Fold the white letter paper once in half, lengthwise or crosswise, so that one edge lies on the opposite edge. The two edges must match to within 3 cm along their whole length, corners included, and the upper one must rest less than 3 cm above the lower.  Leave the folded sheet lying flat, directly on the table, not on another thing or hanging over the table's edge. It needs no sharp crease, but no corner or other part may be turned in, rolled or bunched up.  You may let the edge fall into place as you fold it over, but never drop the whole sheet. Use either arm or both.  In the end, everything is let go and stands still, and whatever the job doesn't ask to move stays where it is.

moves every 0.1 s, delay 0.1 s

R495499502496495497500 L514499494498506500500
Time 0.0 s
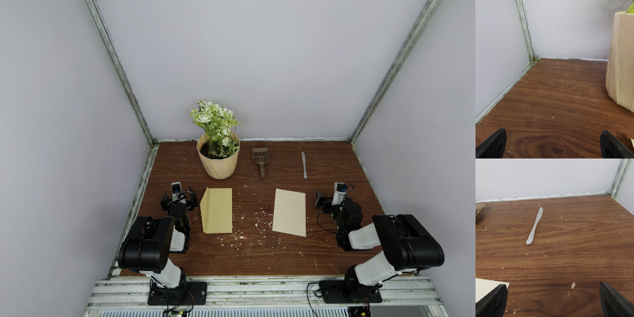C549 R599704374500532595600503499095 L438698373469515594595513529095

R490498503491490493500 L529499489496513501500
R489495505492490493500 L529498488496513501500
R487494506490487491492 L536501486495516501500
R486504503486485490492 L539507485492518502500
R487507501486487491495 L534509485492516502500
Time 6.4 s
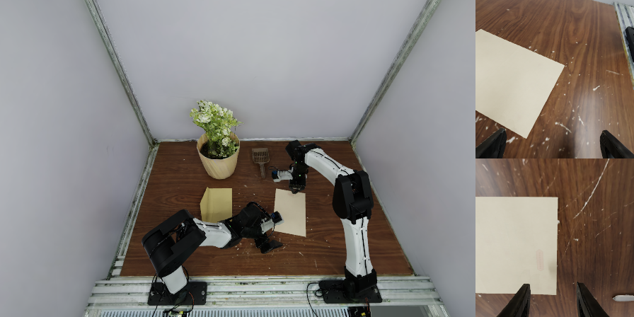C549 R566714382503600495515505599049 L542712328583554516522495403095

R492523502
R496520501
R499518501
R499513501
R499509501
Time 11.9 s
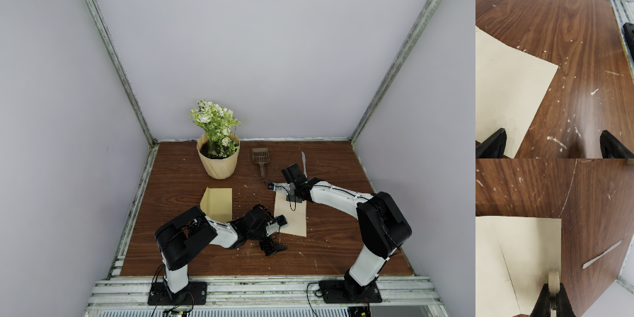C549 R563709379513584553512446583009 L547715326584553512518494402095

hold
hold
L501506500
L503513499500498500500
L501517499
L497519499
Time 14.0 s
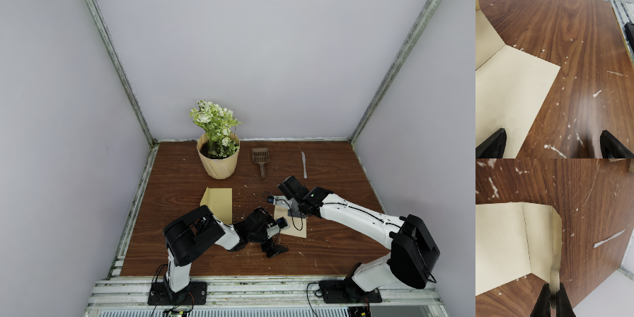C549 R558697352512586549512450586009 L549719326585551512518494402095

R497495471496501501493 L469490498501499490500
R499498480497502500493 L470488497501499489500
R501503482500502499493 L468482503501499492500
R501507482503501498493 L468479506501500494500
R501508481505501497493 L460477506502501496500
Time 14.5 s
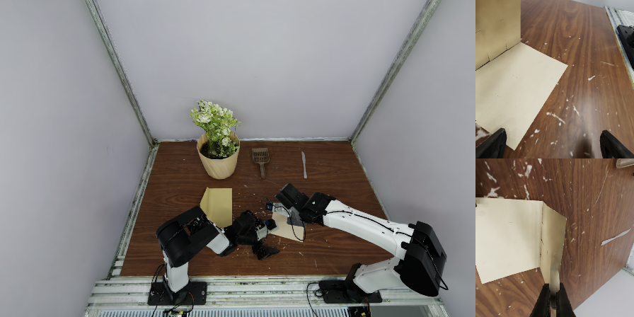C549 R556696344511587548512451586009 L538716325589544514520492402095

R500511484511501497493 L458478508
R499514485514501497493 L459482508
R500517485515501496493 L464483509499503502500
R500513490511500496493 L477486503500504501500
R500507497513502498493 L482491501499504501500
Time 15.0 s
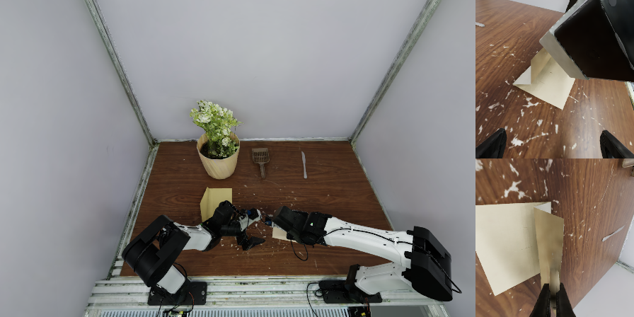C549 R556702336514579559508439579009 L524706332590540518522495403095

R499505501514503499493 L484495501498504502500
R499506499514502498493 L483493505498503502500
R499506499512502498493 L485490506
R500506500511502498493 L488491503
R500505500508502498493 L490496499499503501500
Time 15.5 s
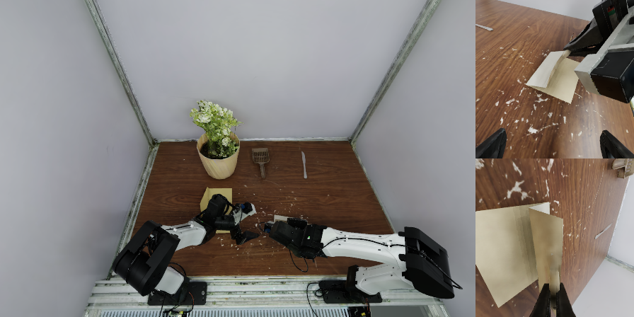C549 R555705335515570570509429570009 L519703334590541516520494402095

R501505500510502498493 L491497499
R501505500511502497493 L491496501
R501506499513501496493 L491494504
R501506499514501496493 L492493505
R501503500512501497493 L493494502
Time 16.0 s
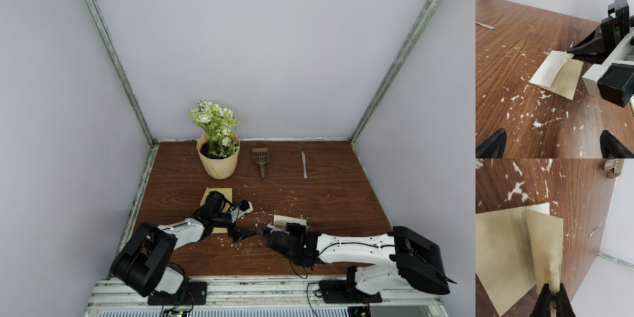C549 R555708334516562577507421561009 L517702336590542515519493402095

R502501502509502498493 L495496499
R501498503506502499493 L496497498
R502499502504501499493 L497497498
R502500501503501498493 L497497499
R502501500502501498493 L497496499
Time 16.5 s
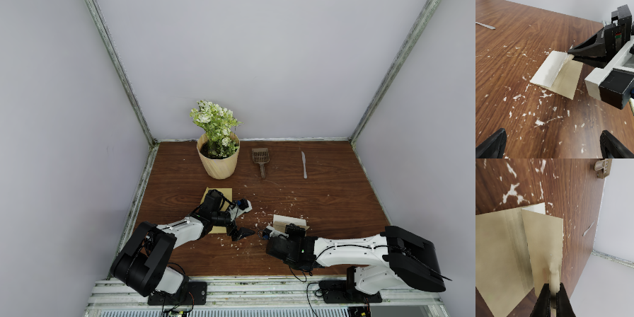C549 R555708335517557581508418556009 L516702336590542514519493402095

R502501500502500497493 L497496499
R502501500501500497493 L497496499
R502501500501500497493 L497496499
R502501500501500497493 L497496499
R502502500501500497493 L498497500
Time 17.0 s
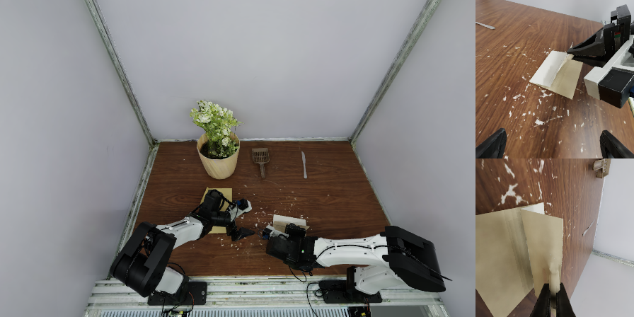C549 R555707335517557581509418556009 L516702336590542514518493402095

R502502500501500497493 L499498500
R502502500501500497493
R502502500501500497493
R502502500501500497493
R502501500501500497493
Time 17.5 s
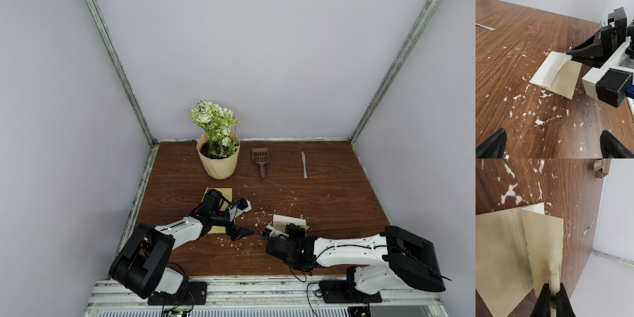C549 R555708335517556581508417556009 L516701336590542513518493402095

R502501499
R502500499
hold
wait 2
R502500499500500499523
R502500500500500499523
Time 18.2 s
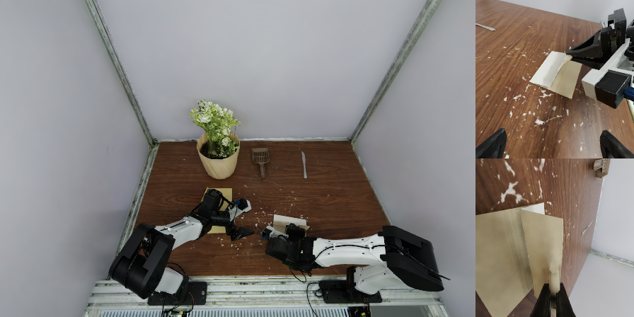C549 R555708335518555581507417555012 L515701336590542513518493402095

R501500500500500499518
hold
hold
hold
R502497489500500499520
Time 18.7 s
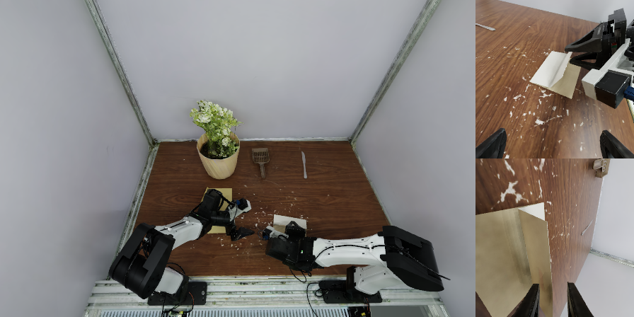C549 R555708335518555581507417555030 L515701336590542513518493402095

R502494479500500499520
R514480479492500501532
R527464487484502503521
R543455501478503506531
R551457509473501505521
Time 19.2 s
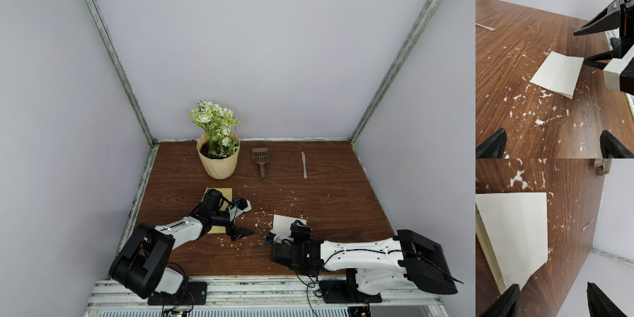C549 R561698331516562577513421561079 L515701336590542513518493402095

R544477509474497500516
R527493504477492498505
R510502501480489498500
R503501501485489501500
R501495503489491503500
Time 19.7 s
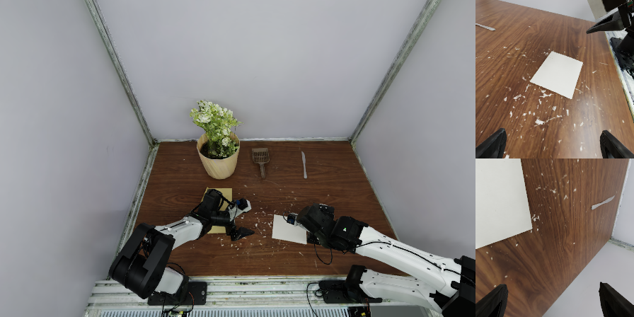C549 R577692335520578560514438577094 L515701336590542513518493402095

R498493503492492505500
R498492504494494505500
R498491504495495505500
R498491504495495505500
R498491504496496505500
